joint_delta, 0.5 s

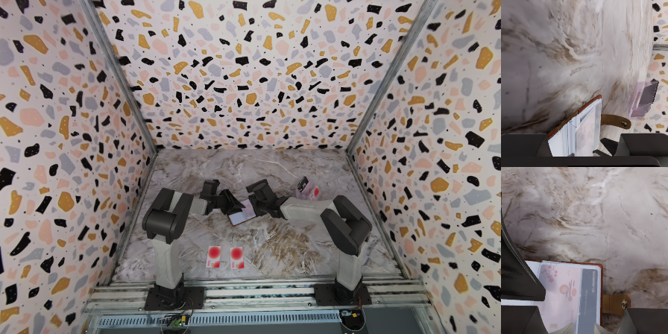R joints 43 111 65 -3 9 11, 345 -7 23, 58 33 -74, 48 -88 -1, 24. L joints -16 113 51 17 38 -58, 351 65 27, 36 -74 -56, 25 -50 83, 22. Camera -133 61 883, 66 -4 -75, -3 -100 3

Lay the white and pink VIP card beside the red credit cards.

R499505492504500495499 L512544439709556437484
